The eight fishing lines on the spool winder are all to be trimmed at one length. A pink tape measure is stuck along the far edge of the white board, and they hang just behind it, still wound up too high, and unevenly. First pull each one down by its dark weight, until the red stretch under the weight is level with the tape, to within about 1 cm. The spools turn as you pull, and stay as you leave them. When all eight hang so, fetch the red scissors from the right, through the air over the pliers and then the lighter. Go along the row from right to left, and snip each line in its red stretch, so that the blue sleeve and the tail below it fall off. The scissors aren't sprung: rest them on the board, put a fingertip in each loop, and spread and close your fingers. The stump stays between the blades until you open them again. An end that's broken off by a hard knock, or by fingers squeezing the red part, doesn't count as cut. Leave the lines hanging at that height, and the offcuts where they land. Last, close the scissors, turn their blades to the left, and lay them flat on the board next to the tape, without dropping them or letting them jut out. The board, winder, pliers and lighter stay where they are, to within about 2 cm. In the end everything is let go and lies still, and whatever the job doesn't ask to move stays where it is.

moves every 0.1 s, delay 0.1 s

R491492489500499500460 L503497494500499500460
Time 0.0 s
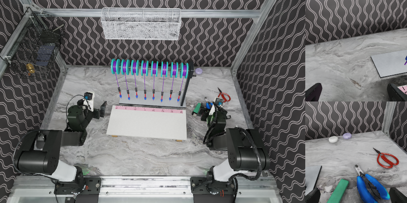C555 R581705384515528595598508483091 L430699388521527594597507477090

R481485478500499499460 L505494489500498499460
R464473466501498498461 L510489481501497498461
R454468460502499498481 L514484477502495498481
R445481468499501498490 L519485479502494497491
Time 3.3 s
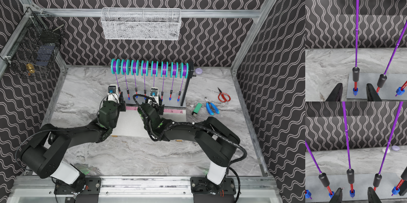C555 R507686387510521597599502489033 L459685391505520598600499495033

R496499518500495500500 L503504515498503503500
R496497511500496500500 L501504507498503503500
R496495508501496501500 L500503504499502502500
R497495505501497501500 L499504502499502502500
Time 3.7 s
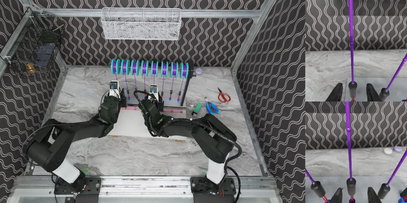C555 R507687392509522597600500491033 L460685395507520598600500493033

R498496504501497501500 L498504501499501502500
R499496504 L498504501499501502500
R499496504 L498503501
R500496504 L498503501
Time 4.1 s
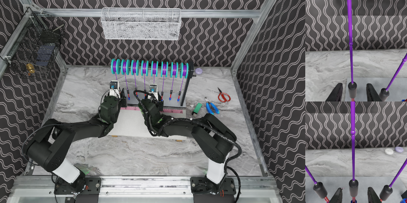C555 R506687392508523597600500492033 L460685396507520598600500493033

R499496503 L499503501
R499497501 L500503500
R499498500 L500502500
hold
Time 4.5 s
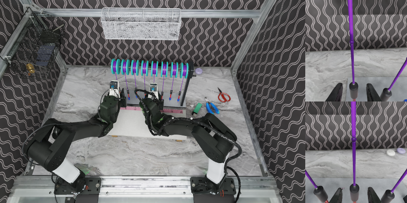C555 R506686393506522597600501494033 L460686396508521598600501492033

hold
hold
R501500499500500500475 L499501500499500500475
R501500499500500500475 L500501500499500500475
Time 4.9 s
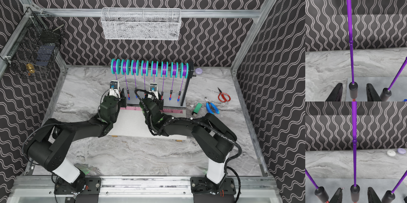C555 R506686393506522597600501494026 L460686396508521598600501492026

R501500499500500500488 L500501499499500500489
L500500499
hold
hold
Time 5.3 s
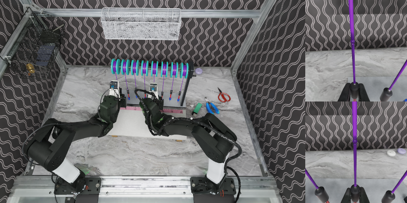C555 R506686393506522597600501494011 L460686396508521597600501492010

R501513499 L500511500
R501526499 L500523500
R501541500 L500538500
R500555500 L499550498
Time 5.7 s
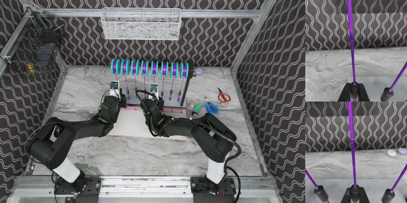C555 R506688393505520598600503494011 L460689397508521597600501492010

R501553500498500497500 L498545496
R501543500 L498533496
R501525500 L499514497504500498500
R501513500 L499503498504500498500
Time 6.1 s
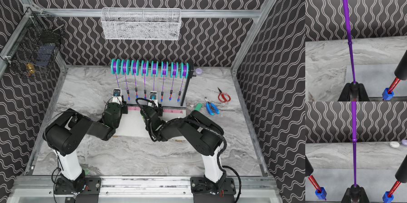C555 R506702393506521598600501494011 L460704396507524597600503492010

R502508500 L499499497503500498500
R502508500 L499499497
R501508500 L499499497
R501508500 L499499497
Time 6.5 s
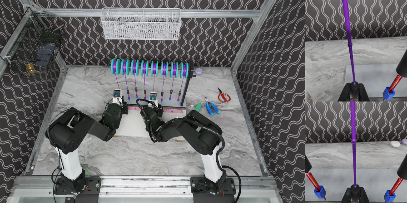C555 R506702393505521598600502494011 L460704396507523597600503492010

R502508500 L499499498
R502508499
R501507487498500498522 L499500487501500499522
R499505475498500499522 L498501475500500500522
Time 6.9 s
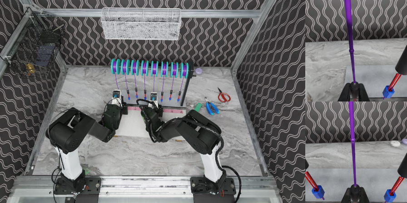C555 R506704393506521598600502494014 L460704396508521597600502492015

R502495472499501500514 L502495472500499500513
R505480474 L509479477
R516462482502502502500 L519461487503499498500
R526450489502503502500 L521458491
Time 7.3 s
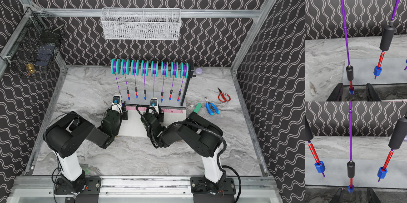C555 R508704385505523597600499495031 L462701387510520598599501490031

R528449499502502502500 L522462501498497501500
R527455507 L521467510497497501500
R519477515 L511484517496496503500
R509493518497499497500 L504498519495497504500
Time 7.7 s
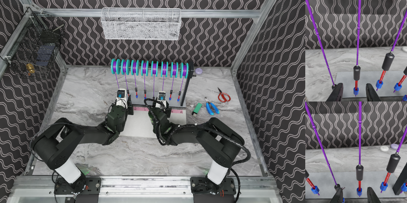C555 R516690386507519598600504492031 L470689389510517598599499490031

R500499517497498497500 L500506517495498504500
R495498516 L500511516495499503500
R494497511 L499508511496499503500
R494495506 L501503507
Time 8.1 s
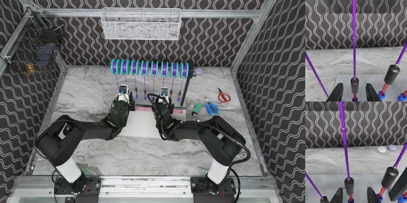C555 R518691391508522597600501492031 L470690393508519598600501492031

R495492504 L502499505
R495491503 L502498504
R495491503 L502499504
R496491503 L502500503
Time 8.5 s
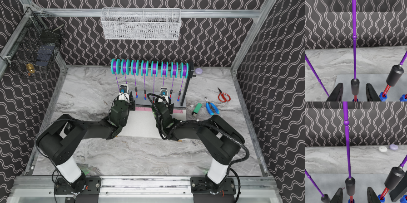C555 R518692391507523597600500493031 L471690394508520598600501492031

R496492503 L501500503
R498495501 L500502501
R499497500 L499502501
hold
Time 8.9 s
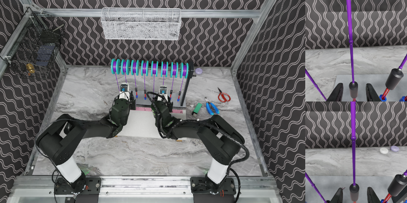C555 R517690392506522597600501493031 L471690395508521597600502492031

R500498500
R500497500
R500497500
R500497500
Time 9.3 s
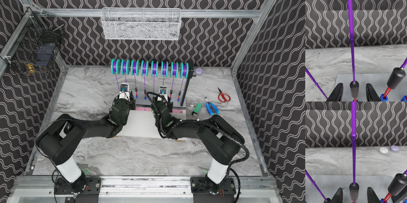C555 R517691392506523597600500493031 L471690395507522597600502492031

R500497500
R500497500
R500497500
R500497500
